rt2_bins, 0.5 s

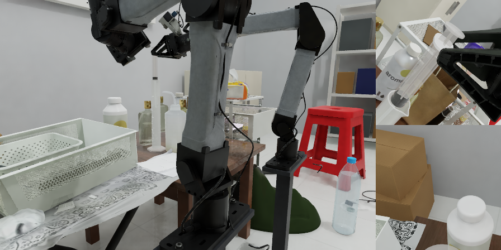R 417 -85 345, 90 34 -28, 34 -94 -5, 41. L 372 36 343, 35 -92 -15, -71 -37 60, 57. Camera -215 582 263, 59 -79 -19, -80 -60 0

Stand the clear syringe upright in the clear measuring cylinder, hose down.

0 127 130 91 126 125 128 153 128 128 128 128 128 128 98
